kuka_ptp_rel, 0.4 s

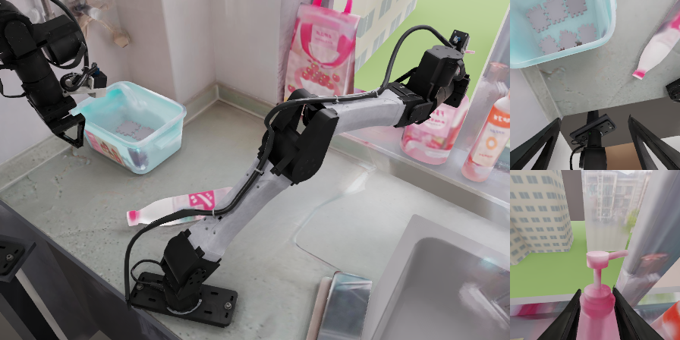R joints -45 143 130 2 -20 -5, 546 -691 211, 89 -41 -18, -41 -91 1, 40. L joints -36 83 82 -83 1 0, 209 75 177, 9 -7 -99, -59 -81 1, 91. Camera -395 -467 762, 69 17 -70, 23 -97 0

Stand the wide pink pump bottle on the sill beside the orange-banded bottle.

R: PTP_REL {A1 0.22, A2 0.05, A3 0.35, A4 -0.30, A5 0.07, A6 -0.11}
R: GRIP(0.0)
L: GRIP(91.2)
